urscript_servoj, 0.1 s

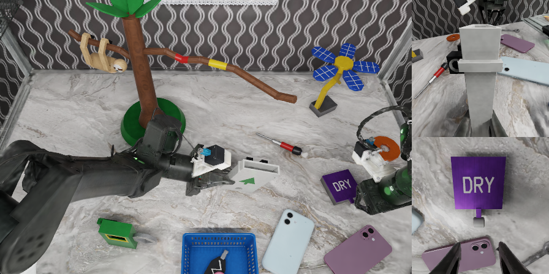R joints -13 85 55 -51 -5 -29, 274 -356 76, 17 5 -98, 27 -96 0, 45. L joints -31 115 59 21 54 38, 324 -52 91, -1 -94 -35, -99 7 -14, 20. Camera 0 4 714, 57 0 -82, 0 -100 1
servoj([-0.2323, 1.4893, 0.9665, -0.8905, -0.0867, -0.5063]) # right
rq_move(131) # right
servoj([-0.5462, 2.0039, 1.0380, 0.3604, 0.9449, 0.6711]) # left
rq_move(201) # left

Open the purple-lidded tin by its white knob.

rq_move(133) # right
servoj([-0.5212, 2.2129, 1.0252, 0.9589, 1.1543, 0.2410]) # left
rq_move(255) # left
